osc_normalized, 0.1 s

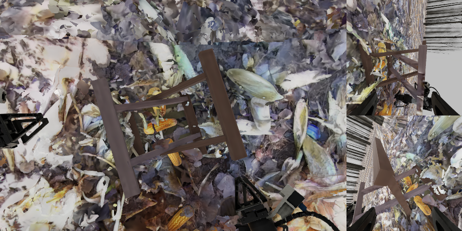R 234 -236 248, 88 26 -39, -19 -56 -81, 76. L 393 267 252, 44 -86 -27, 7 -27 96, 75. Camera 356 -3 823, 9 -9 -99, 0 -100 9

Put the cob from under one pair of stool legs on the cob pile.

[0.007, 0.037, -0.008, 0.134, -0.077, -0.086, -0.61, 0.046, -0.073, -0.014, -0.070, 0.011, -0.024, -0.60]
